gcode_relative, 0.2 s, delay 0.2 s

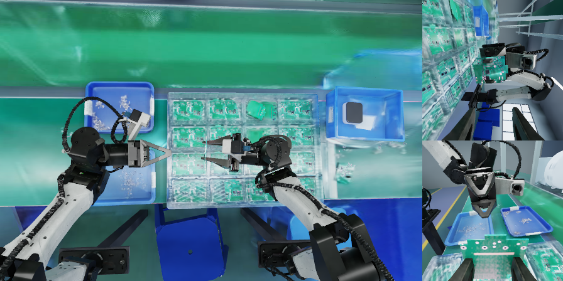R 332 -33 164, 10 99 -6, 99 -10 -7, 39. L 325 71 182, 3 -100 -9, -3 -9 100, 42. Camera 295 -2 816, 10 -7 -99, -1 -100 7

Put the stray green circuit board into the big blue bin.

T1 G91 G1 X5.7 Y-25.6 Z-1.0 A-2.8 B1.7 C-4.1 S0.0
T2 G91 G1 X-2.8 Y19.7 Z-6.2 A5.2 B0.1 C-0.2 S36.0
